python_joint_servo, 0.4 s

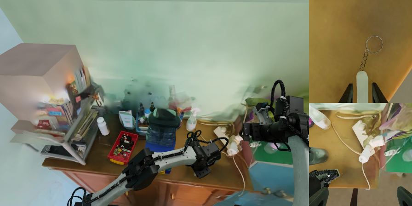R joints -13 77 98 -84 -5 -12, 275 -360 301, 46 -2 -89, -1 -100 1, 94. L joints -65 143 125 -57 5 -3, 215 -193 18, 2 -28 -96, -89 -45 11, 26. Camera -88 29 831, 70 5 -71, 7 -100 0
right.servo_j([-0.231, 1.351, 1.719, -1.465, -0.090, -0.201])
right.gripper.move(0.094)
left.servo_j([-1.133, 2.504, 2.184, -0.986, 0.095, -0.059])
left.gripper.move(0.026)

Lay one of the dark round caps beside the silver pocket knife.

left.servo_j([-1.151, 2.388, 2.226, -1.131, 0.079, -0.106])
left.gripper.move(0.043)
